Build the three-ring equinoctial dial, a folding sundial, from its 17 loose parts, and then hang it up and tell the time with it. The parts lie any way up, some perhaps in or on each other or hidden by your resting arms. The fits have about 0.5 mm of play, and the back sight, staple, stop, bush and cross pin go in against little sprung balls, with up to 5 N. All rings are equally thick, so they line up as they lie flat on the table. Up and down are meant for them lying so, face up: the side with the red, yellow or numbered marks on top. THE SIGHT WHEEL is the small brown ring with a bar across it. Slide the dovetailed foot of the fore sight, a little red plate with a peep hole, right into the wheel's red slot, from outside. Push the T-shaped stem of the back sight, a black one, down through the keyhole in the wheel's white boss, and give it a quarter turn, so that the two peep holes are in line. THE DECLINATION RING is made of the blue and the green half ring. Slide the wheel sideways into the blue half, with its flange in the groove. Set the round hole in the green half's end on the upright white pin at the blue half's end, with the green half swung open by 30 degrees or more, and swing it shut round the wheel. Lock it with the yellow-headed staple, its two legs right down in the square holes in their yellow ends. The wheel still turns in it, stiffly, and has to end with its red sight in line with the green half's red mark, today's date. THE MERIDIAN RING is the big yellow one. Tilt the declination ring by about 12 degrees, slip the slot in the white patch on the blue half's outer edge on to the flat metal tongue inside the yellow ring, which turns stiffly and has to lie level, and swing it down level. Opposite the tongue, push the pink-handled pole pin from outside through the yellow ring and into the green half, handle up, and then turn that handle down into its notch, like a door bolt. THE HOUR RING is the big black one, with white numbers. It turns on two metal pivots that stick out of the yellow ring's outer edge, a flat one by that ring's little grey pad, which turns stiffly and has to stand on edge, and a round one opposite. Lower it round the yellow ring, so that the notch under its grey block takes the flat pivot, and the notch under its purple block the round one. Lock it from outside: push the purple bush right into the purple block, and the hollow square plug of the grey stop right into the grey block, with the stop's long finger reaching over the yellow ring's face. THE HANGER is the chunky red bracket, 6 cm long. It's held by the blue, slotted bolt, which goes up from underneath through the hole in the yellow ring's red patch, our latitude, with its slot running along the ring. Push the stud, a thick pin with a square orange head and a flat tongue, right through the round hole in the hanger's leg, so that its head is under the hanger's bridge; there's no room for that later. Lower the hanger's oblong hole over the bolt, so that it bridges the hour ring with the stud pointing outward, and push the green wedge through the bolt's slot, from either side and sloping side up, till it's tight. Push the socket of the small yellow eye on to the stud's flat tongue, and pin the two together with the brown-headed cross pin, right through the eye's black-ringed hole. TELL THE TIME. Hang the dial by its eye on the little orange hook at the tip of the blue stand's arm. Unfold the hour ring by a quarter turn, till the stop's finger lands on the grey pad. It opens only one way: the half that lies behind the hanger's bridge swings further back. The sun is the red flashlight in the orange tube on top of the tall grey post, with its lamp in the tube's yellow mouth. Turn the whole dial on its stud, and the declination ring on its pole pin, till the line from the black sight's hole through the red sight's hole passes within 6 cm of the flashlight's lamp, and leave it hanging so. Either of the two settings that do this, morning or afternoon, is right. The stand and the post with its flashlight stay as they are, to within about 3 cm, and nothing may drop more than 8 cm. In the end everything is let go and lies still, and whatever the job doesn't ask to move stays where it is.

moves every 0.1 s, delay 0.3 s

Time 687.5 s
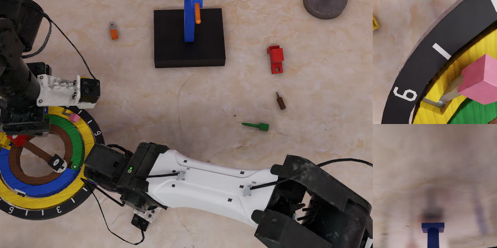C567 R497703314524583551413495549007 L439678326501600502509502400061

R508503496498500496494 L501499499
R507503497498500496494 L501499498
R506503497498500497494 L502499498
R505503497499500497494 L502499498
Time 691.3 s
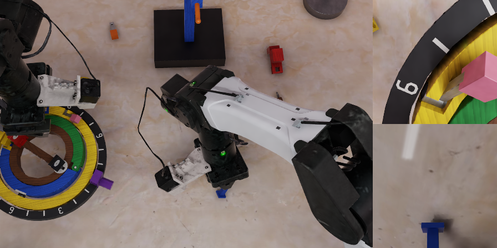C567 R519703303517593468472535589007 L439678325502600502508502400062

R483482518494525518494
R482480520495525518494
R482477522495525519494
R483476523495525519494
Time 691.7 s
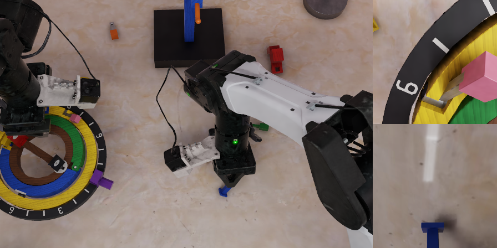C567 R521703303503590456490544589007 L439678325502600502509502400062

R483475524495525519494
R483475526496525519494
R484474527496525518494
R485473529496525518494
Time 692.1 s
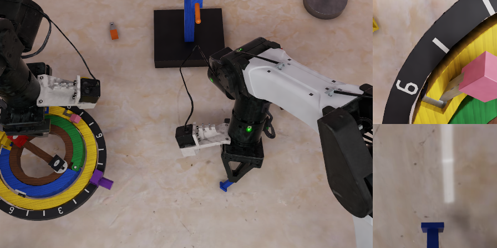C567 R522700306486584448507553584007 L439678325502600502509502400062

R486472530496525519494
R487471532497525519494
R488469535498524519494
R489468535498524519494
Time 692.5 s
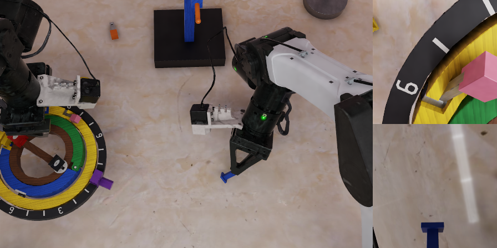C567 R523697309468577444521563575007 L439678325502600502509502400062

R491467537498524519494
R493465539499525519494
R495465540500524519494
R496465540501524518494
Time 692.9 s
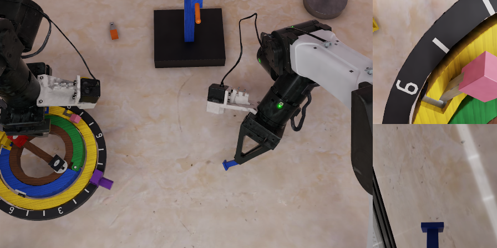C567 R524694313450567445531573561007 L439678325502600502509502400062

R495468537503519516494
R495471533505516514494
R494474529507512513494
R493477526509509511494
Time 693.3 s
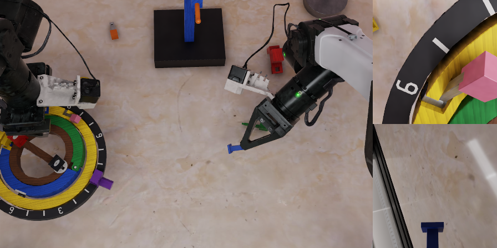C567 R526690318435558451536580548007 L439678325502600502509502400062

R493479524510507510494
R493480523510505509494
R493481522511505509494
R494481523511505509494
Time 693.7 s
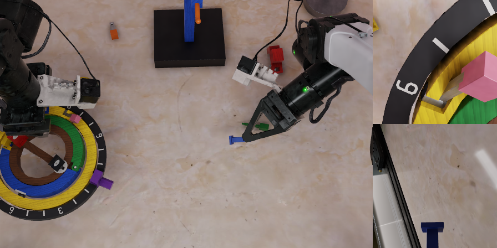C567 R527687320428553455536584541007 L439678325502600502509502400062

R495484520511504508494
R496487516509503506494
R497490510508502504494
R498492505506501502494
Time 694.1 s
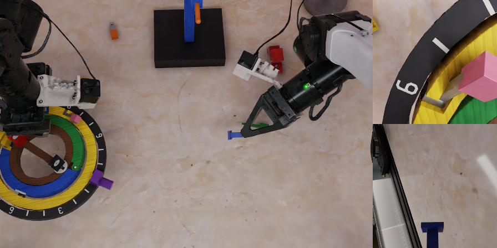C567 R526686322426551457535584541007 L439678325502600502509502400062

R499493502504500501494
R500496500
hold
R501502499
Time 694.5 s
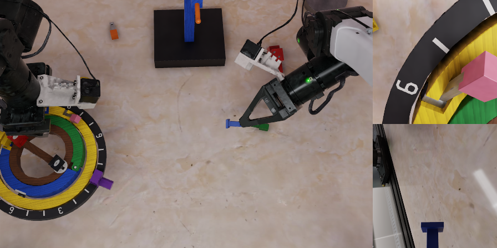C567 R525683326422551464532583546007 L439678325502600502509502400062

R500502499
R500502498
R501502499
R501502499
R500502499
R500502499
R501501499
R501502499
R501501499 L510502497501504500490
R500501499 L520505495501508500490
L532508490502513500490
L541507489503516499490
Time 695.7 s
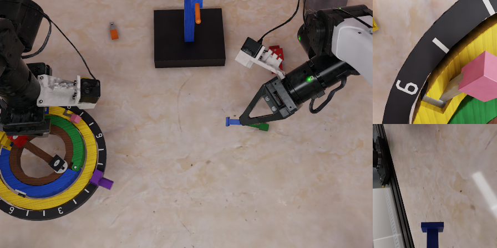C567 R525682326422551464532582547007 L439678325502600502509502400061

L536505491504514499490
L535502492505514499490
L537502492505515498490
L536502491505514498490
